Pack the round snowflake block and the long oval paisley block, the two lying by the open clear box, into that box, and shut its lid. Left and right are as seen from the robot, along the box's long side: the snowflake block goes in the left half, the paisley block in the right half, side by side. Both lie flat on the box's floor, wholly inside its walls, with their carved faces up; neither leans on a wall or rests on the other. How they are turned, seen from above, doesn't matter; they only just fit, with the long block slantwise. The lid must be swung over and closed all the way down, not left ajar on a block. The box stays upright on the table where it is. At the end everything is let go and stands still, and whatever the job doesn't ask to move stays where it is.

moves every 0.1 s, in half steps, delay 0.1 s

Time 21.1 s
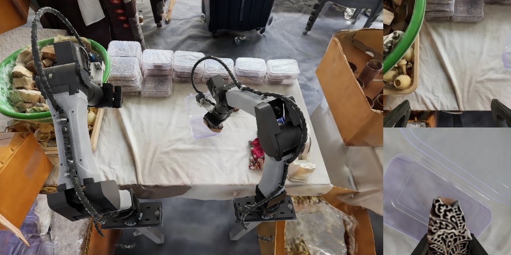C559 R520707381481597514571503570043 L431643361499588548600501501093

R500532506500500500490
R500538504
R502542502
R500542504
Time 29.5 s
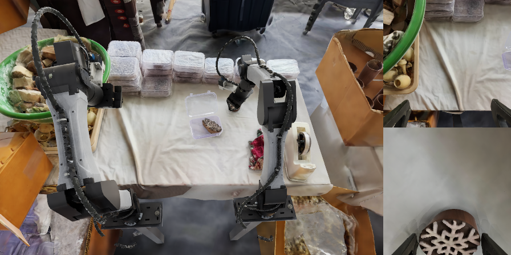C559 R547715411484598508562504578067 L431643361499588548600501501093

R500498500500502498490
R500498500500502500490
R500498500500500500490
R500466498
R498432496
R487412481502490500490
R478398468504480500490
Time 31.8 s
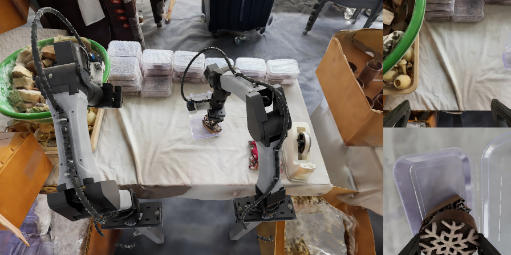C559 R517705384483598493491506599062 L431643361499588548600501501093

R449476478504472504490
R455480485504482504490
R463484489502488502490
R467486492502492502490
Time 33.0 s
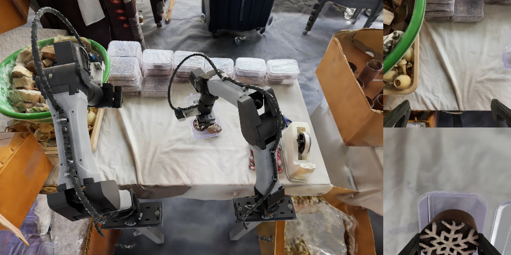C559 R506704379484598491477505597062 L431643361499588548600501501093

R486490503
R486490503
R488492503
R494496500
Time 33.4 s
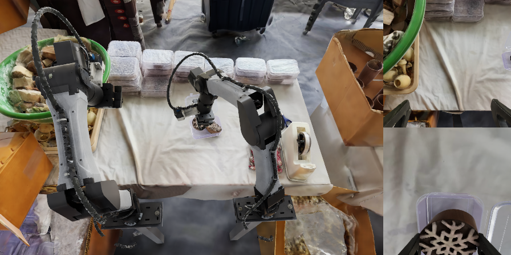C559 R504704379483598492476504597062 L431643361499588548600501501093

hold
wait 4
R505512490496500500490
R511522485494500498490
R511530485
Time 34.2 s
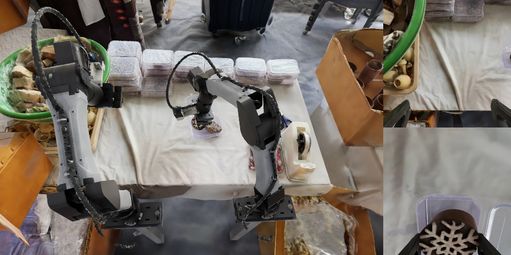C559 R504703379483598492476504597062 L431643361499588548600501501093

R509536489
R502536500
R497534508504500502490
R497530508
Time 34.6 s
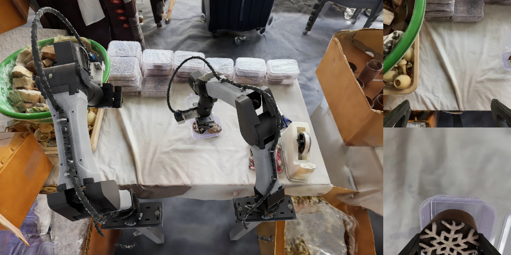C559 R505708377485598489476507597062 L431643361499588548600501501093

R499526508
R497524508
R499524508
R500526504
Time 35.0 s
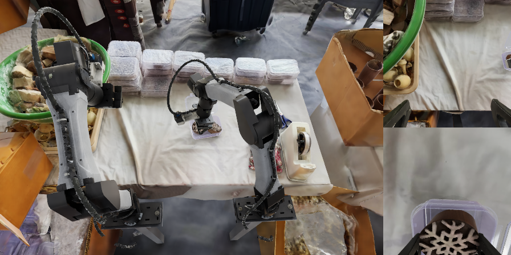C559 R504711378484598491476505597062 L431643361499588548600501501093

R502526504502500502490
R502522502
R502516502
R502510502
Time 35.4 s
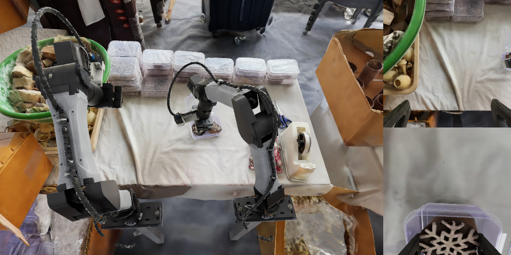C559 R504713379483598491476505597062 L431643361499588548600501501093

R502508502
R504508500
R504508500
R504504500
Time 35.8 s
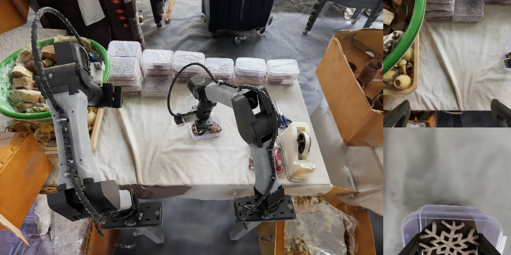C559 R504714379483598491476504597062 L431643361499588548600501501093

hold
hold
hold
R500500500500500500514
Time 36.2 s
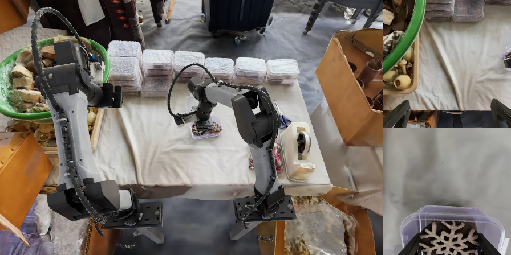C559 R504715379483598491476504597062 L431643361499588548600501501093

R500500500500500500508
hold
hold
hold
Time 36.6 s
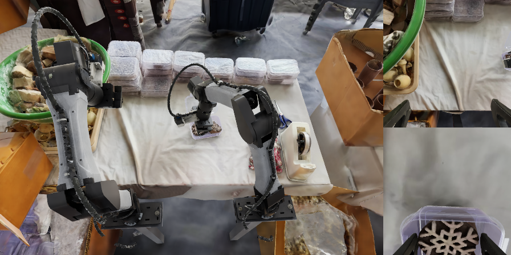C559 R504715379483598491476504597070 L431643361499588548600501501093

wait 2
R500476500
R500454500
R506422502
R512396507
R527400512497508514505
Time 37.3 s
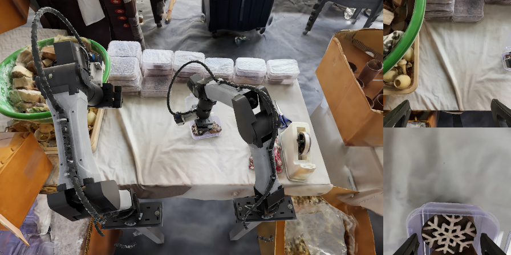C559 R504711379483598490476506597070 L431643361499588548600501501093

R543410513492516527505
R557424516487522535508
R557432518485522541505
R549434518487518543508
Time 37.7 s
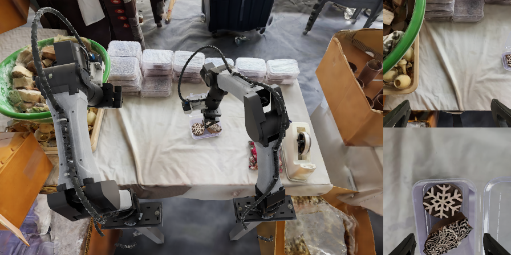C559 R512702383472595487485509599077 L431643361499588548600501501093

R543430517489518547506
R538430523489518547508
R536434525489518547505
R528444530487518547507
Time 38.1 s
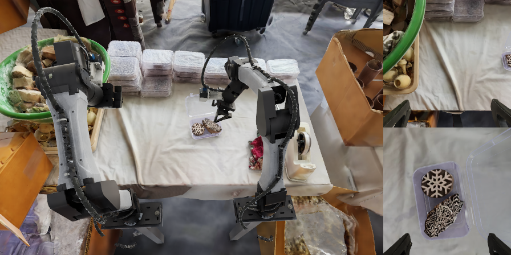C559 R521696388451586486496514599087 L431643361499588548600501501093

R524464530483518547505
R514480527477520544500
R508482525475522544500
R502478528477526542500
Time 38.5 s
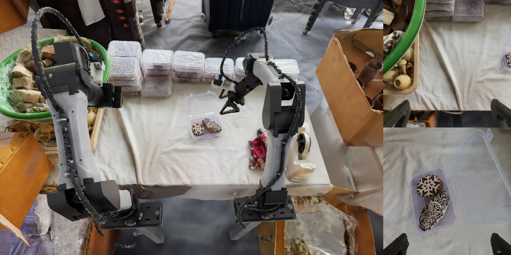C559 R527693394433573487505521598093 L431643361499588548600501501093

R500478532477528542500
R499480538475530542500
R499484542475530542500
R498484530480522531500
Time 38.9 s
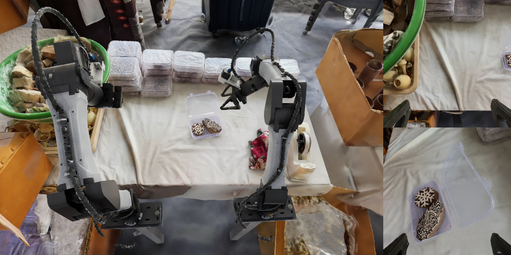C559 R528693399419558490512533594093 L431643361499588548600501501093

R496484528484520529500
R496482532488518525500
R498484534488518525500
R502490532488518521500
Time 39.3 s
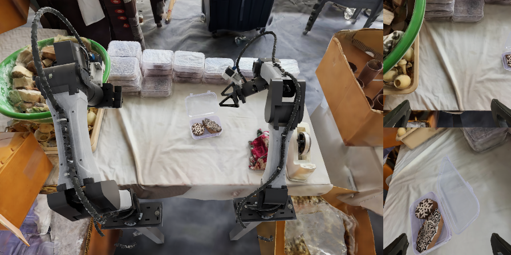C559 R528693402412547493516542589093 L431643361499588548600501501093

R502490530489516519500
R502488528491516517500
R502492528491514519500
R502494526491514517500
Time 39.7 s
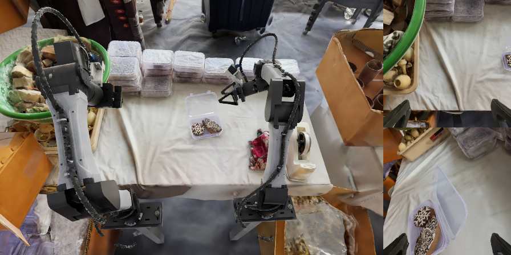C559 R527693406409540497519548586093 L431643361499588548600501501093

R503494518493510514500
R503492514495508510500
R503492508497504508500
R504494504496504506500
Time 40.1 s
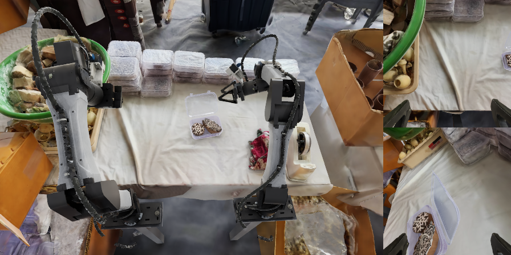C559 R527693408407536500520551584093 L431643361499588548600501501093

R504496504496504504500
R504496504496504504500
R504496502
hold
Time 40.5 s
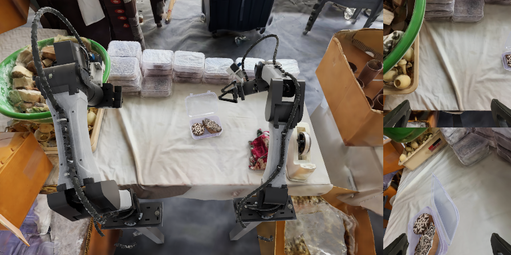C559 R528693408406535501520552583093 L431643361499588548600501501093

hold
hold
hold
hold
